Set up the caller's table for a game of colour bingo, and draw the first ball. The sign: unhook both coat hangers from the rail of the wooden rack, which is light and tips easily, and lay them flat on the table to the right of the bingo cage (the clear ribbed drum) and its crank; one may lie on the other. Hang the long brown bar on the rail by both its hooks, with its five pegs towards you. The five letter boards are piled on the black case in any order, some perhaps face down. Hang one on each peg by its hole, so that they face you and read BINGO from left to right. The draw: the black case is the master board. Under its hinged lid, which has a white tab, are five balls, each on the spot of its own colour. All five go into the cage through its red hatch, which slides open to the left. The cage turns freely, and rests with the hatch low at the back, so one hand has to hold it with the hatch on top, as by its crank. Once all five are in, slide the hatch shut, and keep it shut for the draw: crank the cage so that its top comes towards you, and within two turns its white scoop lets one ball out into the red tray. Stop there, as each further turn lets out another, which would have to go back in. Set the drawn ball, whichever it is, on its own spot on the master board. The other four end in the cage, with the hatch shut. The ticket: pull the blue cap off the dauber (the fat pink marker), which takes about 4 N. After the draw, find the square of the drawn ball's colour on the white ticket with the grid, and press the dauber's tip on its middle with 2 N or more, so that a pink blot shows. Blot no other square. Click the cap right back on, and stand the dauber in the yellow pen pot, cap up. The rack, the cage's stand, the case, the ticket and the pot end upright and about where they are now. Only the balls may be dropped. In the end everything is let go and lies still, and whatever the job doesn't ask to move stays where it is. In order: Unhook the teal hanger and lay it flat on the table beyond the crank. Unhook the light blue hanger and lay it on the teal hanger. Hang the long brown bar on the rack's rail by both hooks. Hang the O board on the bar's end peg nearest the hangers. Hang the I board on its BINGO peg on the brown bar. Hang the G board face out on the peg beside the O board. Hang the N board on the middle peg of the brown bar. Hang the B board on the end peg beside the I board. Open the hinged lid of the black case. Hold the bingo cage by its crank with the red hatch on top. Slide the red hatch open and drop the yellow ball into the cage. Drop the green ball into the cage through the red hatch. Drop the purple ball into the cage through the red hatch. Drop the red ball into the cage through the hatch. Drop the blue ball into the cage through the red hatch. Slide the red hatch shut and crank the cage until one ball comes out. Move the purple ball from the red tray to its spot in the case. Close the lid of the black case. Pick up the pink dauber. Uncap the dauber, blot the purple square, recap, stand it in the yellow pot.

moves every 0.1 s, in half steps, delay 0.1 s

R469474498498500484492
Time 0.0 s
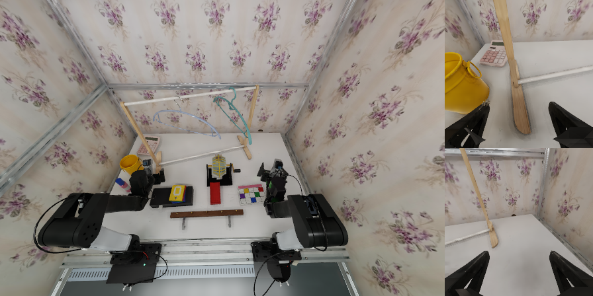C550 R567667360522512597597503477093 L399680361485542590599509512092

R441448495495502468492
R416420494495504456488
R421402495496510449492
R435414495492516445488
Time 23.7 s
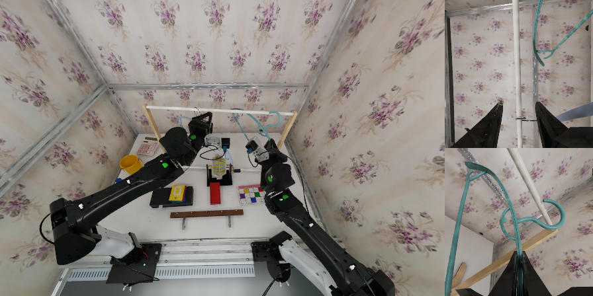C550 R550606351522485596554419475007 L488584361540487591499599515051

R502508449 L523490556500506497500
R512522453 L520490545500506497500
R518530462 L519492535499506499500
R519528471 L516498527
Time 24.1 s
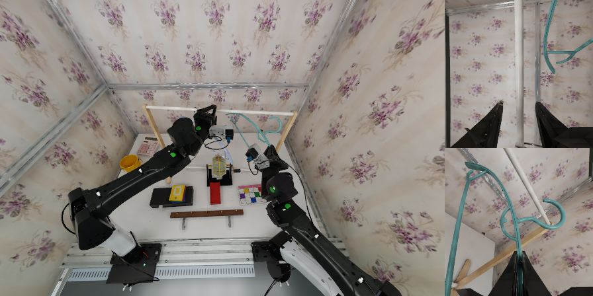C550 R549608343520484597555420475007 L492582371541485590502599516051

R517524477 L510502521
R514516483 L507506518
R513514487 L506506517
R513512490 L504506515
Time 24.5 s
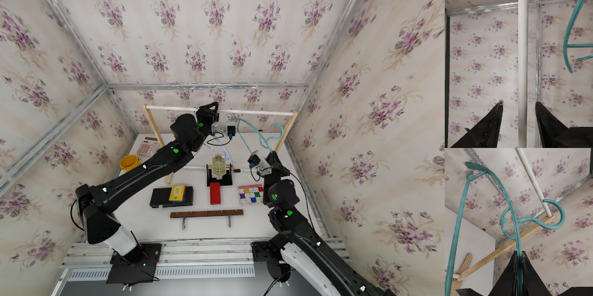C550 R551612340521484596554420475007 L494581373542484589503599516051

R513510490 L504506515
R514510488 L503506517
R511510489 L503506517
R507506493 L502508513
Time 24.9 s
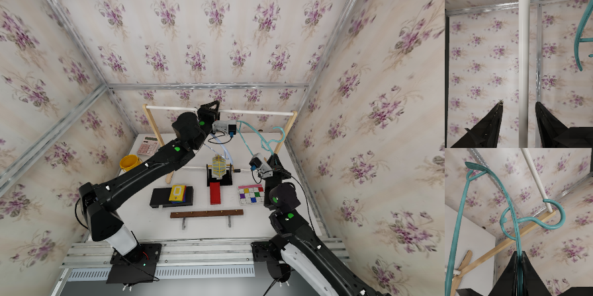C550 R553615339522485596554419475007 L495581375543484589503599516051

R504502496 L500508508
R501498499 L499508507
R500496497 L499506507
R500496497 L499506507
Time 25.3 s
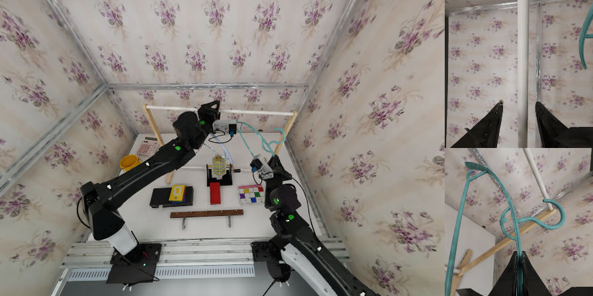C550 R554616338522485596553419475007 L495581376543485589502599516051

R500496497 L500506506
R500496497 L500506503
L501504501499500501460
L500502500500500500460
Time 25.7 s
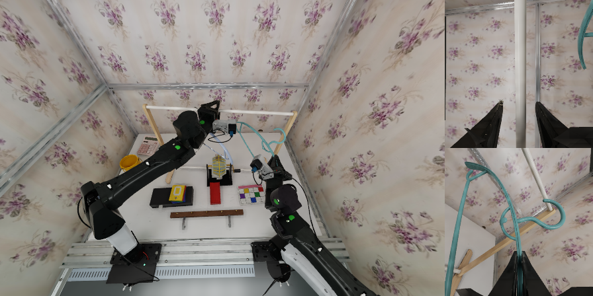C550 R554616338522484596554419475007 L495582376543486589502599515042

L500500500500500500469
L500496500501500499489
L500498500501500499490
L500498500501500499490
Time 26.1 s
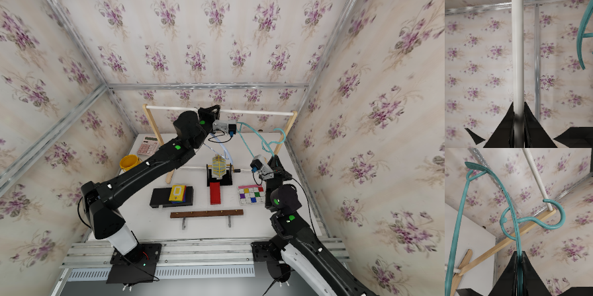C550 R554616338522485596553419475007 L495582376543487589501599514011

L500498500501500499490
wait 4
L500490500
L500482500
L500476500
L497468500
L493464499
L489458497
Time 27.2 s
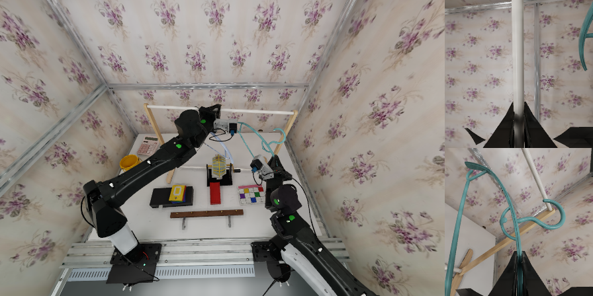C550 R554616338522485596553419475007 L496582378543488589501599513011

L480458503504496499490
L472458509504492499490
L462460516507490498490
L455460520507488498490
